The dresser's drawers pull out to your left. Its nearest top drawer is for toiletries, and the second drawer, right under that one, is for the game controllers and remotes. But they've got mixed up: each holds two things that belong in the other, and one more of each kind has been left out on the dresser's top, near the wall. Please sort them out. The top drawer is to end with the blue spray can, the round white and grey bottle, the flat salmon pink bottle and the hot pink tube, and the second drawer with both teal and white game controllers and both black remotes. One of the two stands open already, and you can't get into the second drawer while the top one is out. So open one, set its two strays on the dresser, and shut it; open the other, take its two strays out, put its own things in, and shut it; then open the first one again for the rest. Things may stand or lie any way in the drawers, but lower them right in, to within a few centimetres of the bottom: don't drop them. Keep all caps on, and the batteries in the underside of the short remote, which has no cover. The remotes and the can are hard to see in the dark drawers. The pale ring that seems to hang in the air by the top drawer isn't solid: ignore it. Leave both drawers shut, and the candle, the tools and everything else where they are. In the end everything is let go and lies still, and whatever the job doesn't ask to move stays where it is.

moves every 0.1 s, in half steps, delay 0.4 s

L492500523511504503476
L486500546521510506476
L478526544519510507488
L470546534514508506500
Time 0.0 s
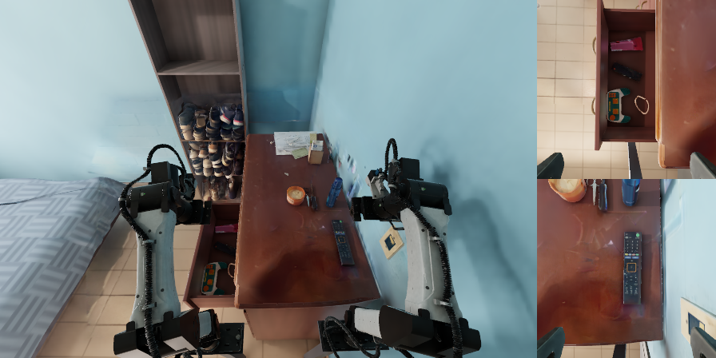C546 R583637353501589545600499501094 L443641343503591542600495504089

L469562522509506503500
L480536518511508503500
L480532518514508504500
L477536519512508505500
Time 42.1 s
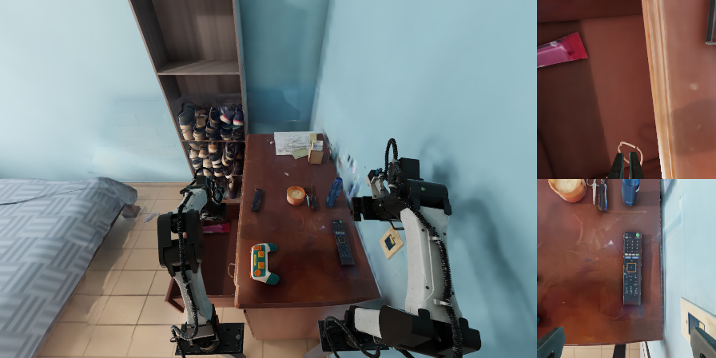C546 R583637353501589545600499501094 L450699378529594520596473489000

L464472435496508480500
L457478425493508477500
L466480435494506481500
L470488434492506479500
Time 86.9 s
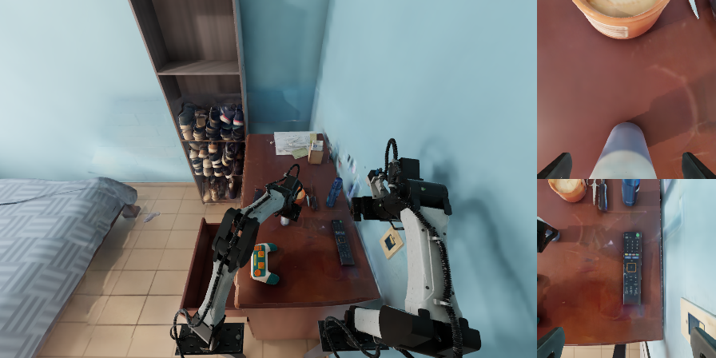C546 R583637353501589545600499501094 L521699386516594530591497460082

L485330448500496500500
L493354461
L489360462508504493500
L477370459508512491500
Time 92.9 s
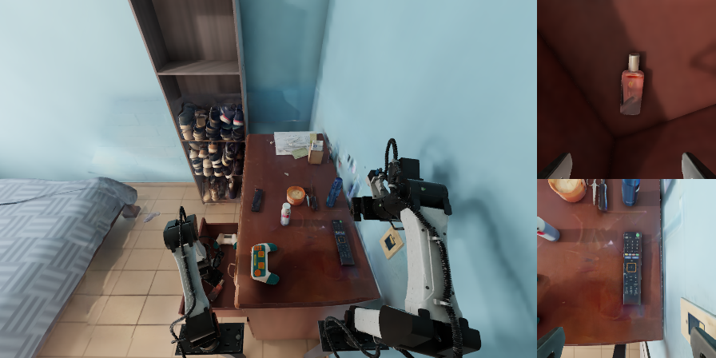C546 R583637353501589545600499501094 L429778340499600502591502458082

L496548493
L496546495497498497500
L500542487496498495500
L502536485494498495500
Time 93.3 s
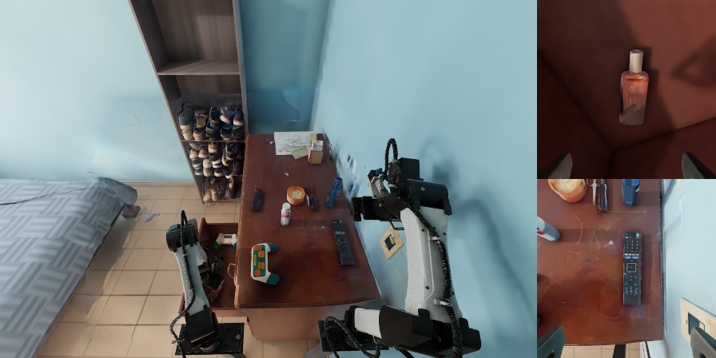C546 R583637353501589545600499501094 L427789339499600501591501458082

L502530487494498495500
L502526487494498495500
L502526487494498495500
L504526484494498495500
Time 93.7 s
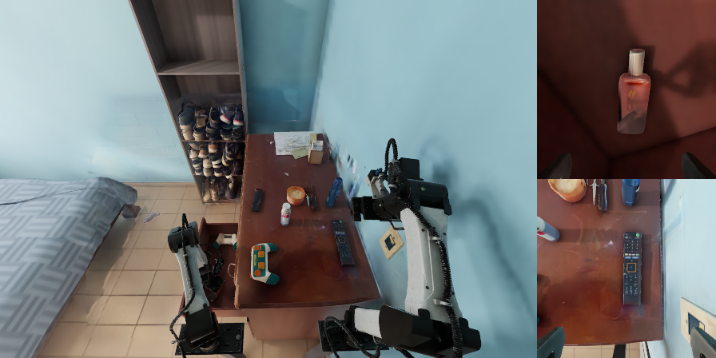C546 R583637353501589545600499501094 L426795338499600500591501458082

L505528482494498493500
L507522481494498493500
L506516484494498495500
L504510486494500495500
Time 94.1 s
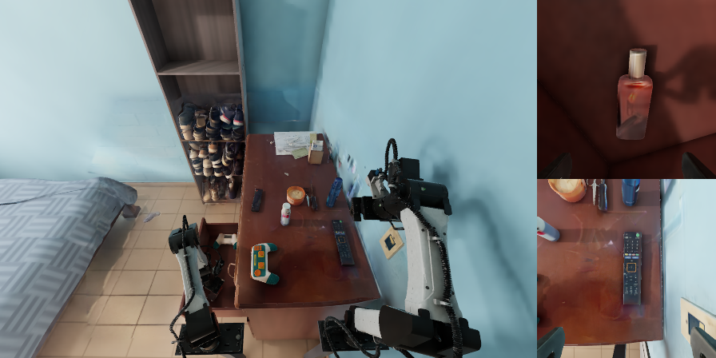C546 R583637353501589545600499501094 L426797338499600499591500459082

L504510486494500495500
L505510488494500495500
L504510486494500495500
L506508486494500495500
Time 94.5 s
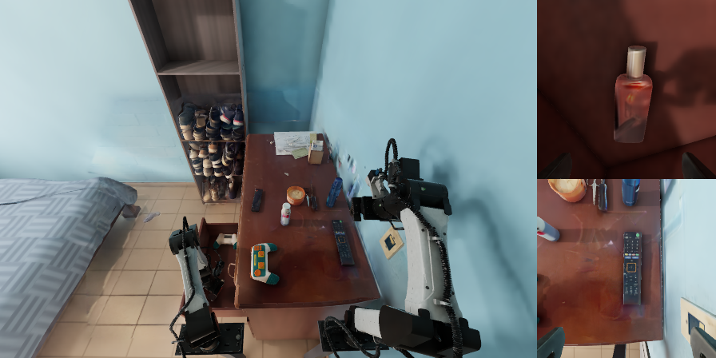C546 R583637353501589545600499501094 L426799337500600499591500459082

L508506485494500495500
L507502489
L505500494
hold
hold
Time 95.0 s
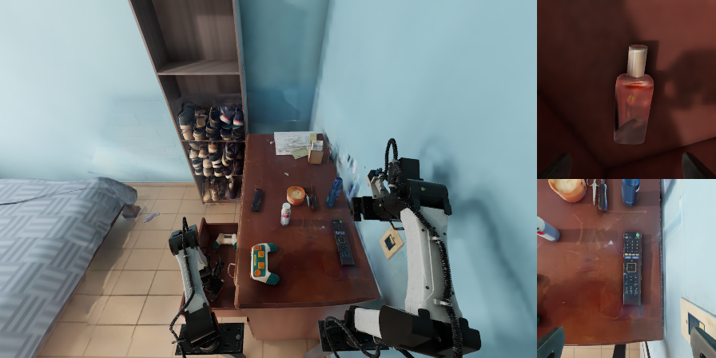C546 R583637353501589545600499501094 L426800336500600497591499459082

hold
hold
hold
hold
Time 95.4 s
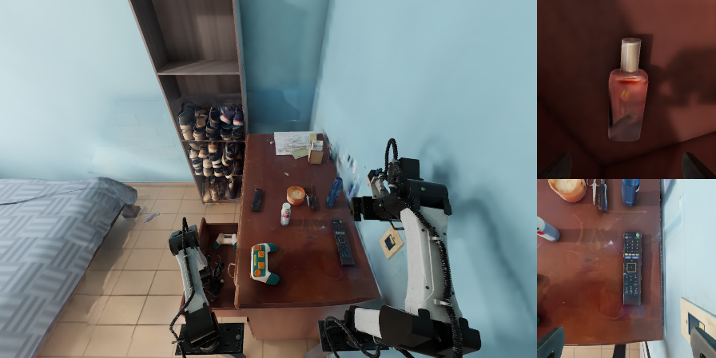C546 R583637353501589545600499501094 L427800335501600496591497459082

L500520506504504501500
L497542509504510501500
L498568507504510501500
L499580502502508501500
L499566502502506501500
L497554505
L496544507
L495530510505502503493
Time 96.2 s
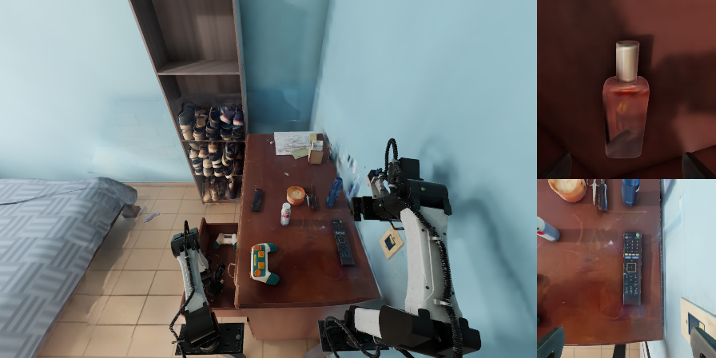C546 R583637353501589545600499501094 L427809334502600495590496456082

L496516507502500501493
L496504507502500501486
L495500510502500501486
L498500507502500501486
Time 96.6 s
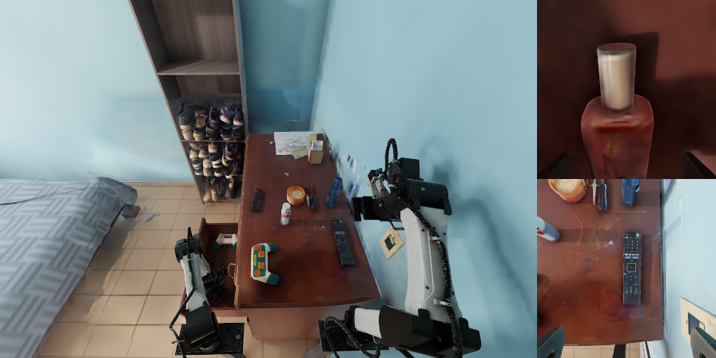C546 R583637353501589545600499501094 L427818334502600495589496454079

L497500505502500501486
L497500505502500501486
L497500505502500501486
L499500504502500501486
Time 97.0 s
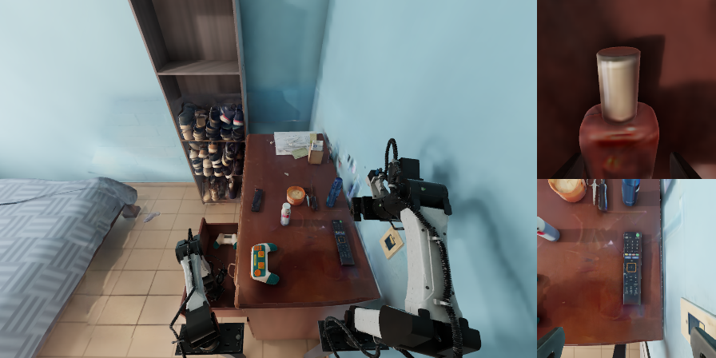C546 R583637353501589545600499501094 L427818334502600496589496454060

L499500504502500501486
L499500504502500501486
L499500504502500501493
L499500502502500501493
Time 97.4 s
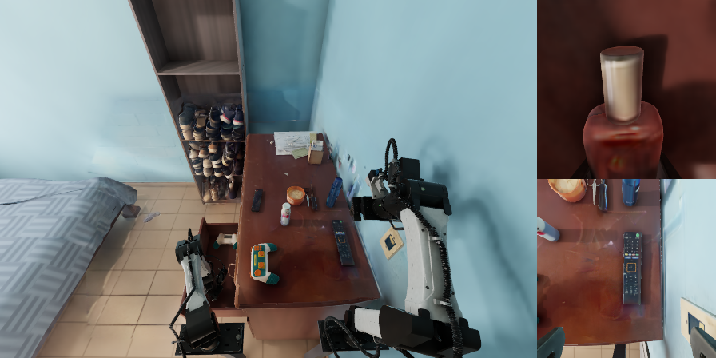C546 R583637353501589545600499501094 L427818334502600496589497454040

L499488504502500501493
L499476502
L498454507
L495432512
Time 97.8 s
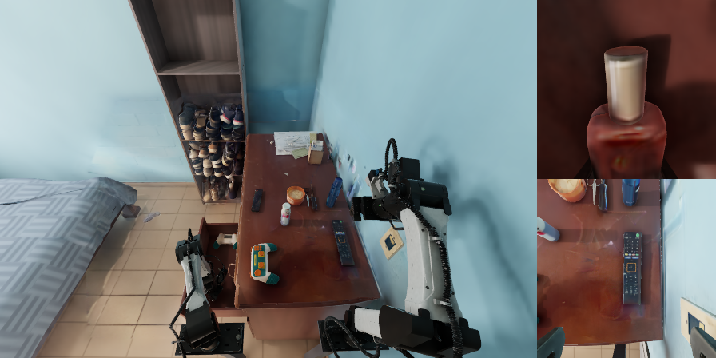C546 R583637353501589545600499501094 L427818334502600496589497454039

L488436529
L477452550509500503490
L478470546509500503490
L485478534505500503490
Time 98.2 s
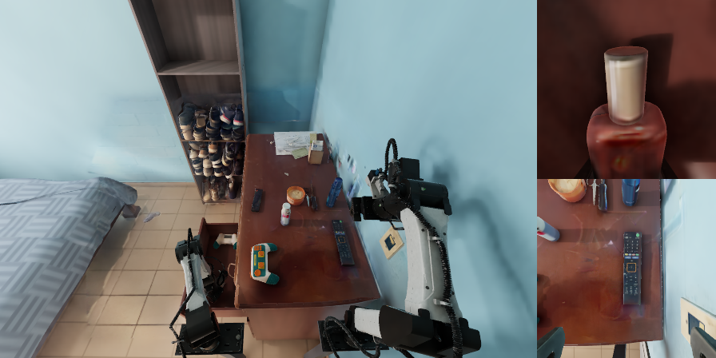C546 R583637353501589545600499501094 L429816329503600493589494454039

L486478531
L486478531
L488480529
L491486519
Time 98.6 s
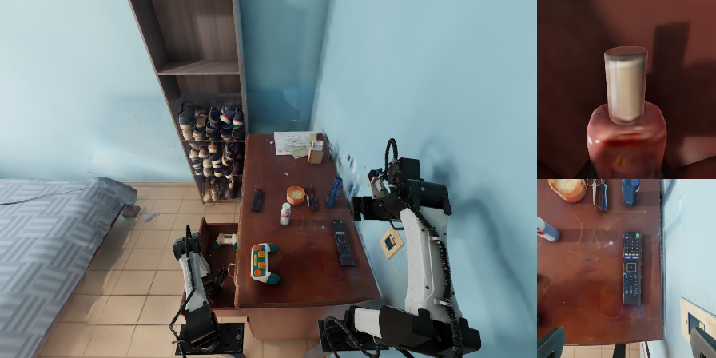C546 R583637353501589545600499501094 L429812331502600494589495454039

L499494504
L504500493
L505502490
L502502493
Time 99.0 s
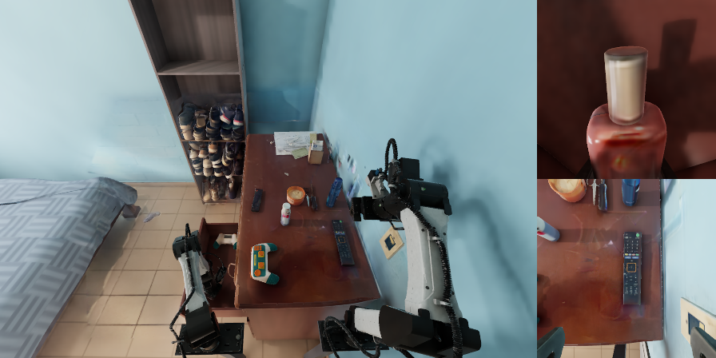C546 R583637353501589545600499501094 L426809336501600498589498454039

L501502498
hold
hold
L507478496498494499490
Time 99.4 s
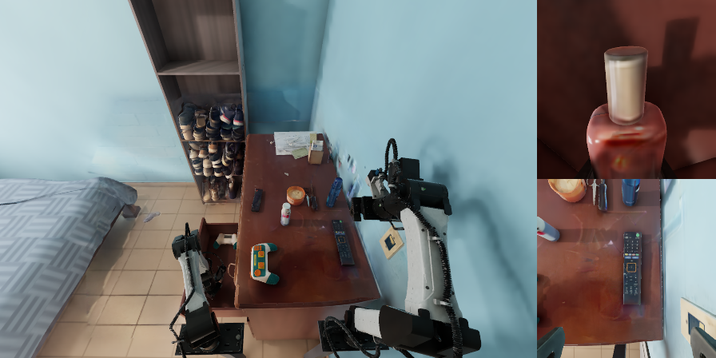C546 R583637353501589545600499501094 L427809335501600496589497454039

L513454494496488499490
L520410505496484499490
L527380513496484499490
L532364524496484499490
L534362523496484499490
L537364512494480500490
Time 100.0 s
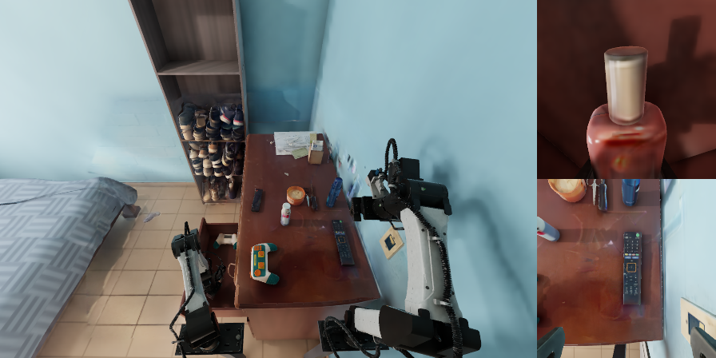C546 R583637353501589545600499501094 L427804334502600495590496458039

L540366501489480499490
L541368496489478497490
L541368496487476498490
L540366494487474500490
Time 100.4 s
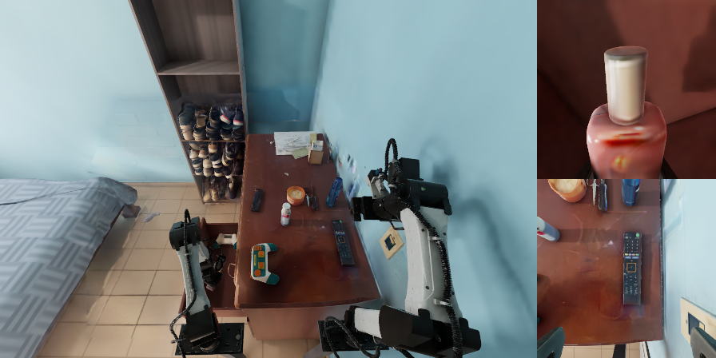C546 R583637353501589545600499501094 L432780340502600495592497462039

L542366494485474500490
L543368489485474498490
L540370488483472499490
L537368497485472500490
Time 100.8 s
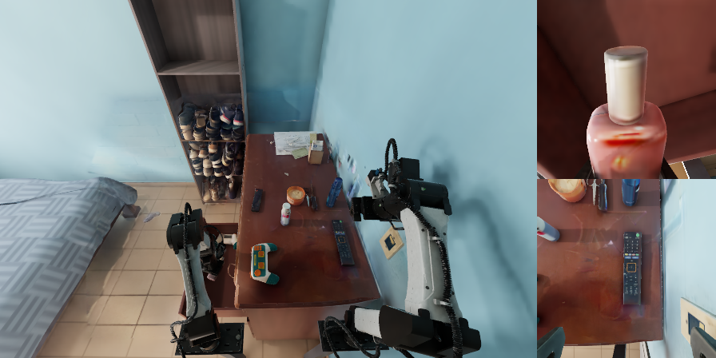C546 R583637353501589545600499501094 L436758345502600496595497470039

L539362511490472501490
L542362517492472502490
L545362518492472502490
L556370519490472503490
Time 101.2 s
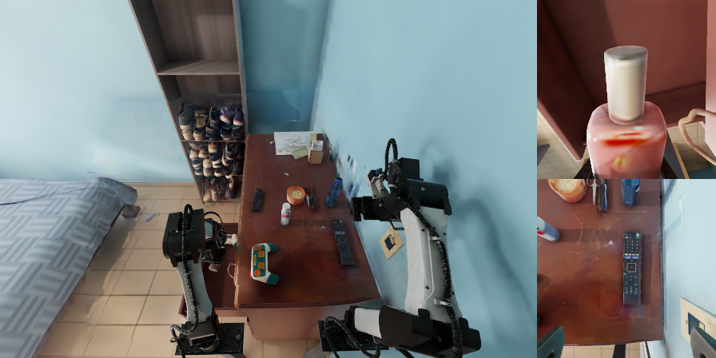C546 R583637353501589545600499501094 L442736347502600493598496480039

L564376521490472503490
L578386525492474502490
L587394526495474504490
L587418526497476503490
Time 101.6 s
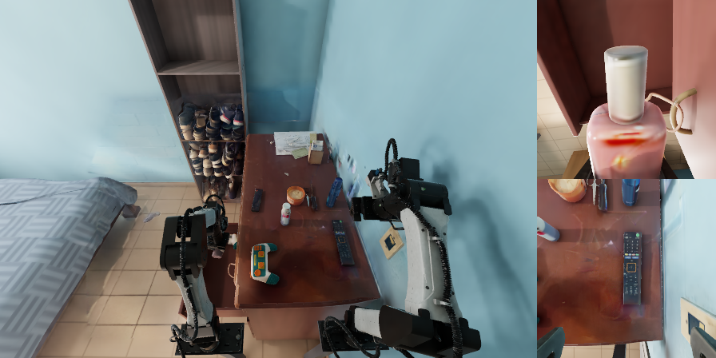C546 R583637353501589545600499501094 L449715354502600494600497491039

L581446526498478501490
L574474524496480501490
L550498514492484502490
L554516522494486502490
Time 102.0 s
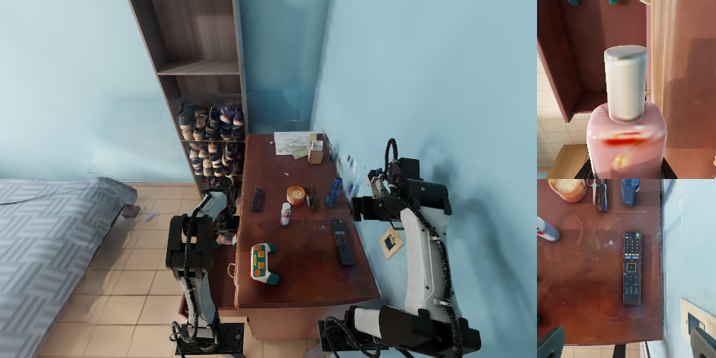C546 R583637353501589545600499501094 L463696361502600497600498498039

L562524527498490501490
L577528542502492499490
L563524536502494499490
L555536546510494497490
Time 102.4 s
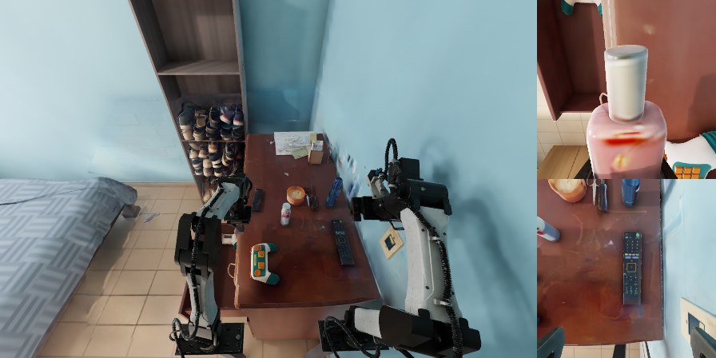C546 R583637353501589545600499501094 L473691364502600497600498504039

L547546555515494495490
L549552567521494494490
L538560549513498496490
L525560528506498498490
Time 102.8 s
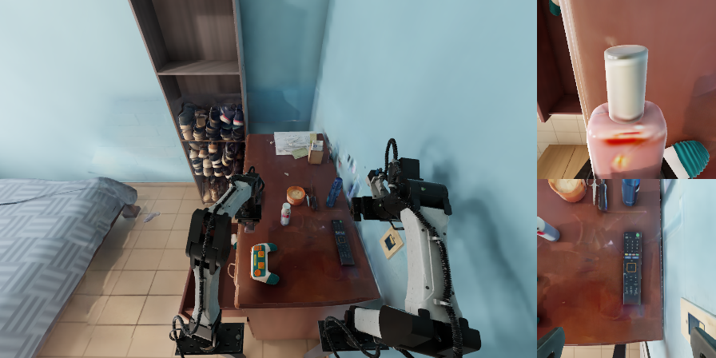C546 R583637353501589545600499501094 L483694368503600497600498504039

L512560511501498502490
L504560501497498503490
L504556501497500503490
L505552503497500503490
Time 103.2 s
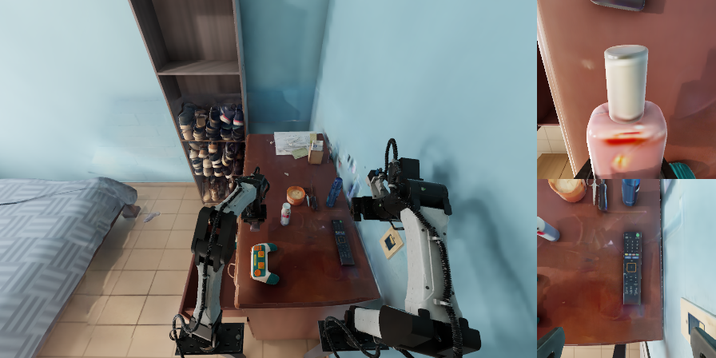C546 R583637353501589545600499501094 L487699372504600502600496505039

L507548504
L507548502497500503490
L506548500
L504548501497500503490
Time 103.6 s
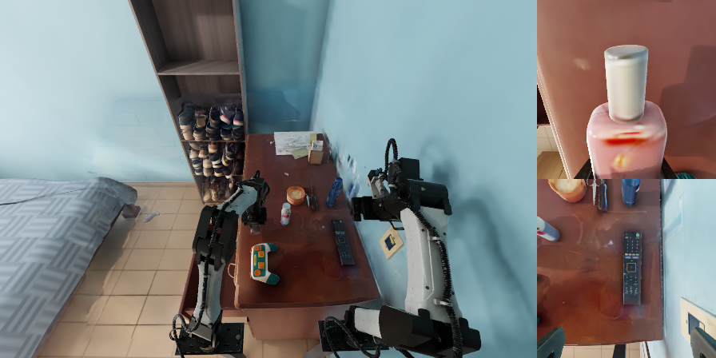C546 R583637353501589545600499501094 L487703371503600500600497505039

L504542501
L506538505
L507534508
L507532508
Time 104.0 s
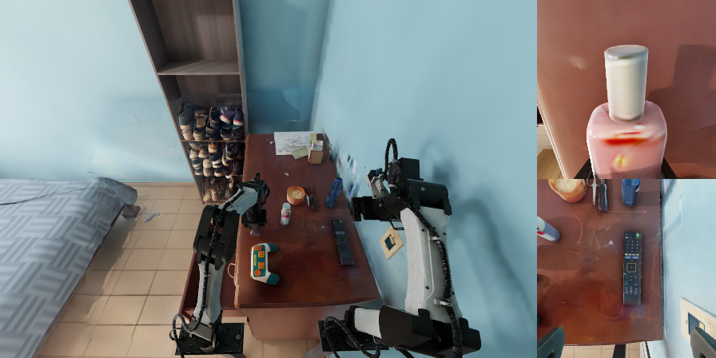C546 R583637353501589545600499501094 L486705370503600498600497505039

L508532506
L507532508
L506528505
L503518503
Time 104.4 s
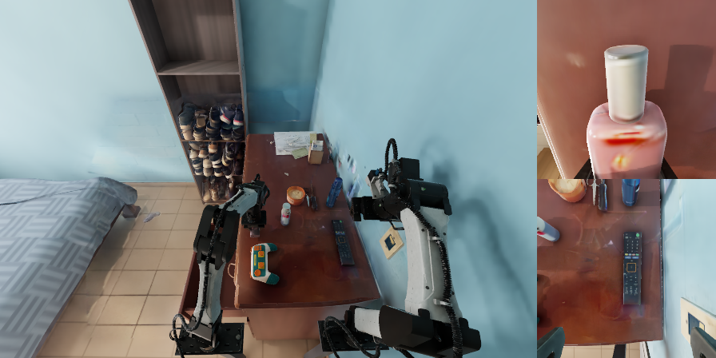C546 R583637353501589545600499501094 L486706369503600498600497505039

L501506502
L501498504
hold
hold
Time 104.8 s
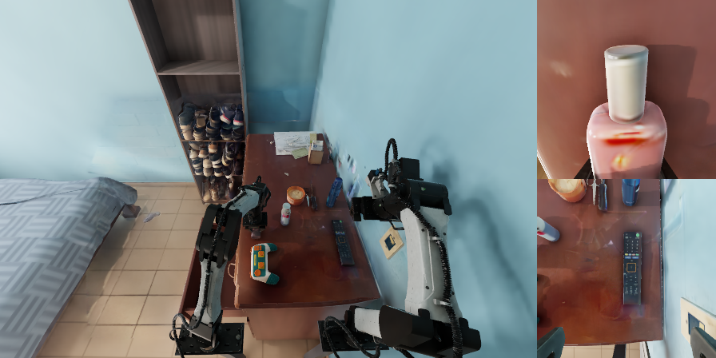C546 R583637353501589545600499501094 L487710370502600497600498505039

hold
L499506502
L500514506502500499490
L500514506502500499540
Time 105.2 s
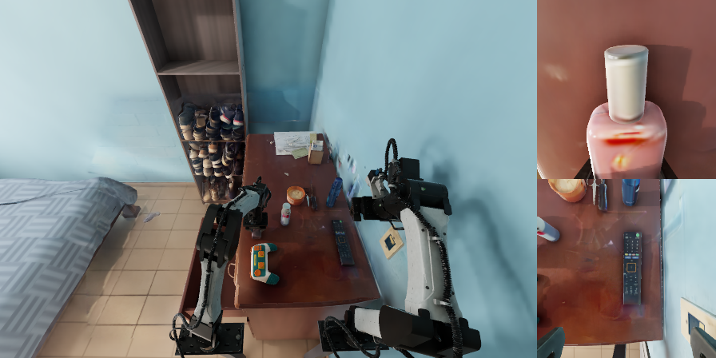C546 R583637353501589545600499501094 L488710370503600497600497505039

L499512504502500499540
L498510501500500500528
L497510497498500501505
L497510497
L497510497
L497508497
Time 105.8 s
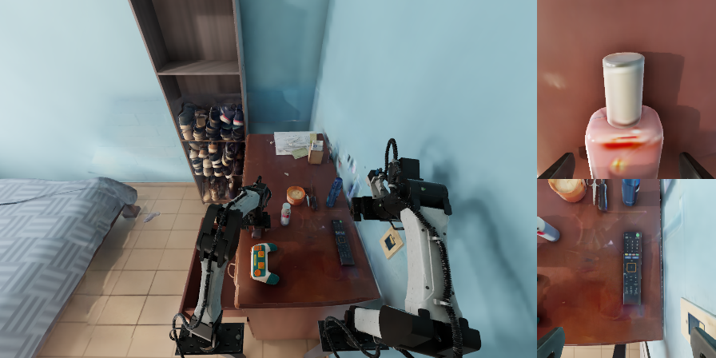C546 R583637353501589545600499501094 L488711371503600499600497505080

L497508497
L492488479490500503500
L487470464483500505500
L485430469488504508500
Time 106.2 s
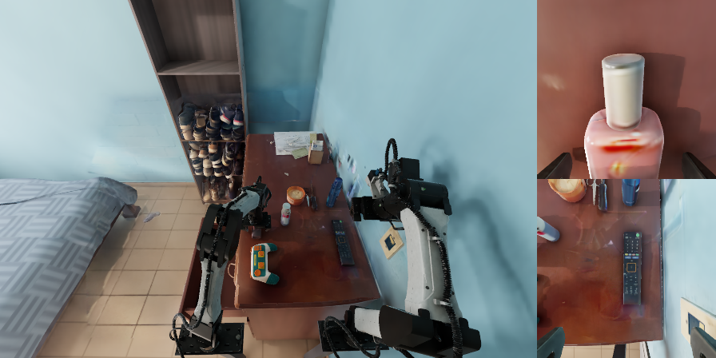C546 R583637353501589545600499501094 L488712371503600499600497505082

L487390483496506507500
L492362521512510505500
L493346546524514503500
L493358561530516502500
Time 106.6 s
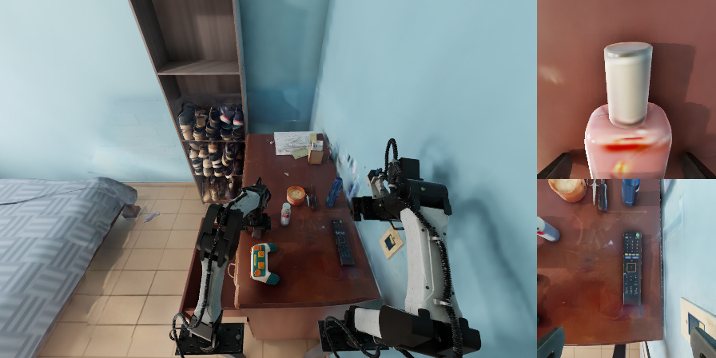C546 R583637353501589545600499501094 L487710368501600493600499505082

L490380565532516501500
L486404565530514502500
L487422570530512502500
L486438581532510501500
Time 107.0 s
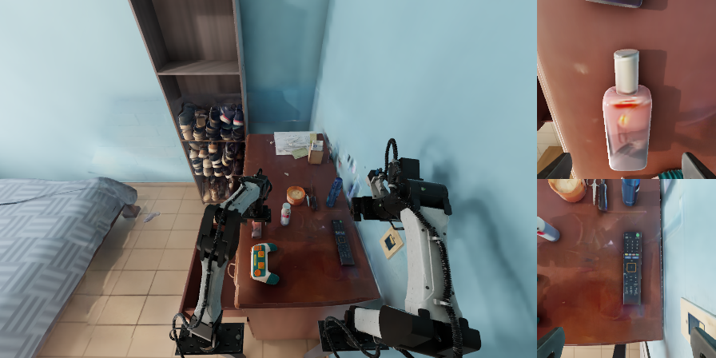C546 R583637353501589545600499501094 L488696376501600502600499502082

L484454582530508502500
L485472590530510502500
L488474601535510500500
L490472607537510499500
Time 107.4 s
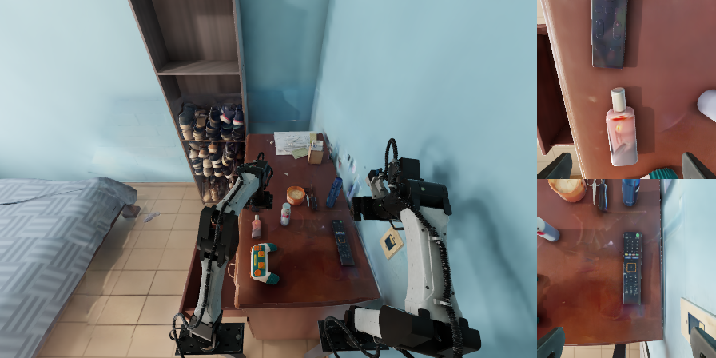C546 R583637353501589545600499501094 L490684388504598518600497496082

L489480612539508499500
L490488614539508499500
L490494607537506497500
L491488588531504499500
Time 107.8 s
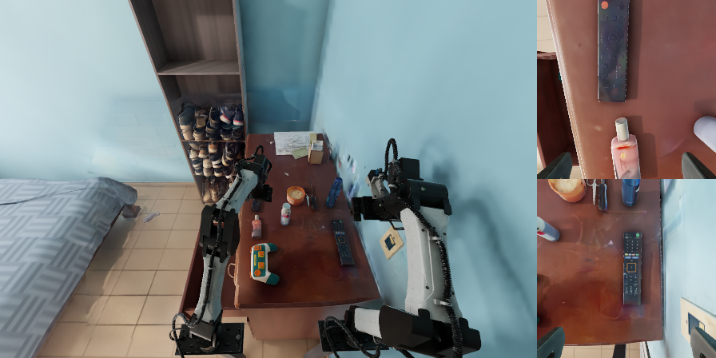C546 R583637353501589545600499501094 L489685397505596526600497492082

L489490562523504500500
L489490541516502499500
L488494529513502500500
L486504523509500502500
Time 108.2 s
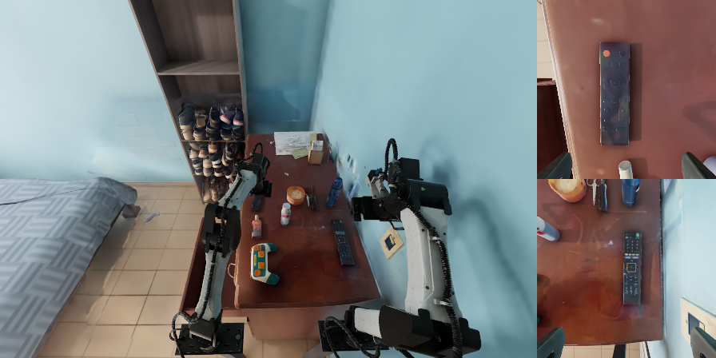C546 R583637353501589545600499501094 L489690409507593536599496490082

L484512517505500503500
L484510515
L484512515504500501500
L482512516
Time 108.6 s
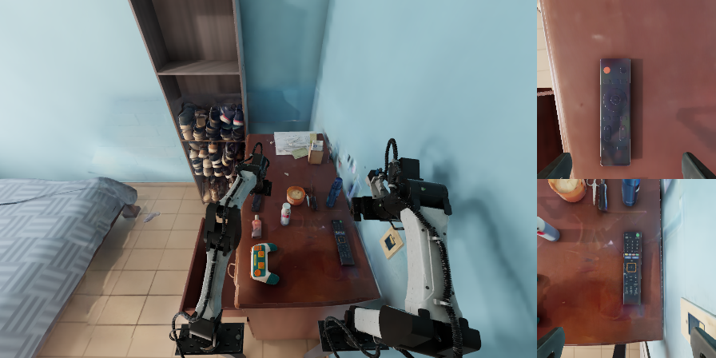C546 R583637353501589545600499501094 L489691411508592538599496489082

L482506518504500501500
L484504517
L486502517
L488496516506502500500
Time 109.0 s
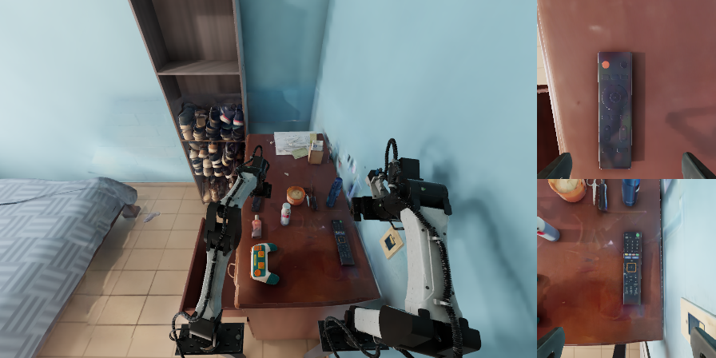C546 R583637353501589545600499501094 L489694410507593536599497490082

L489494518506502500500
L489492518506502500500
L489492518506502500500
L489492518506502500500
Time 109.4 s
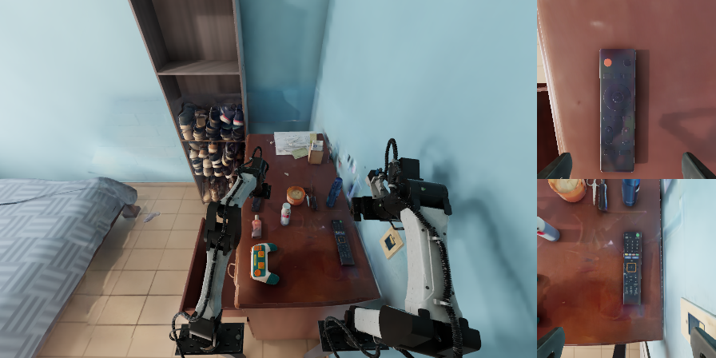C546 R583637353501589545600499501094 L488696410507593536599497490082

L491490517506502500500
L496490514506502500500
L501488510
L505488509
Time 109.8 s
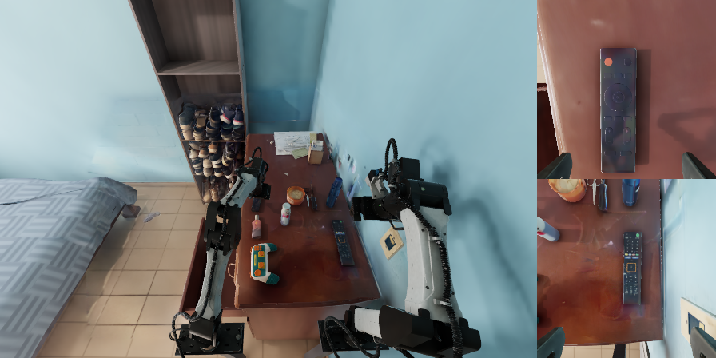C546 R583637353501589545600499501094 L487696410506593536599497490082

L506490505
L505492503
L502496501
hold
